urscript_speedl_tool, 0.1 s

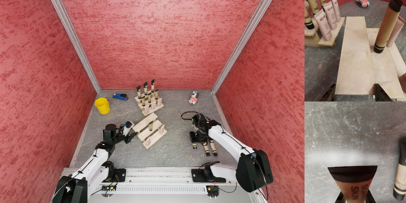R 297 817 315, -4 100 6, 100 4 0, 26. L -115 776 372, 68 43 59, 65 0 -76, 51. Camera 894, 1 78 63, 100 -1 0

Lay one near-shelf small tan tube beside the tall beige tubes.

speedl(in_tool([0.019, 0.088, 0.056, -0.10, -0.46, 0.18]), a=5) # right
rq_move(212) # right
speedl(in_tool([0.000, 0.000, 0.000, 0.00, 0.00, 0.00]), a=5) # left
rq_move(138) # left
